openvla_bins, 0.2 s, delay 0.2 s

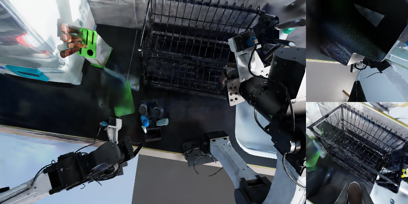R 191 -80 484, -18 -53 83, 93 -36 -3, 18. L -42 144 670, 71 -16 69, 57 -45 -69, 0. Camera 837, 1 -28 -96

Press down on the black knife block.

114 135 120 128 120 110 0 132 125 137 129 129 128 0
